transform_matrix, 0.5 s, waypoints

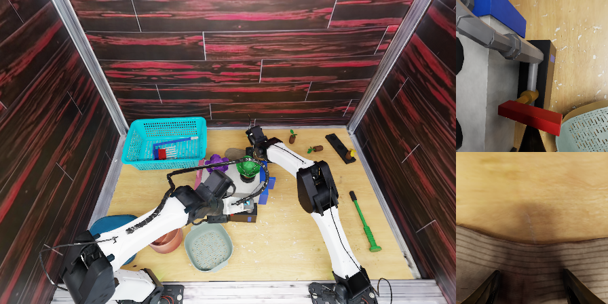R 552 -80 17, 52 -1 -85, -2 -100 0, 65. L 243 60 142, 37 -37 -85, -92 -3 -39, 0. Camera -117 52 882, 63 0 -78, -1 -100 -1
right matrix: 0.855 -0.017 0.519 0.552 -0.013 -1.000 -0.010 -0.080 0.519 0.002 -0.855 0.017; gripper: 0.065
left matrix: -0.120 -0.922 0.367 0.243 -0.929 -0.026 -0.368 0.060 0.349 -0.385 -0.854 0.142; gripper: 0.000

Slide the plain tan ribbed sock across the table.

right matrix: 0.964 -0.025 0.265 0.502 -0.010 -0.998 -0.060 -0.163 0.266 0.055 -0.962 -0.013; gripper: 0.066
left matrix: -0.137 -0.928 0.347 0.234 -0.916 -0.015 -0.402 0.052 0.378 -0.373 -0.847 0.142
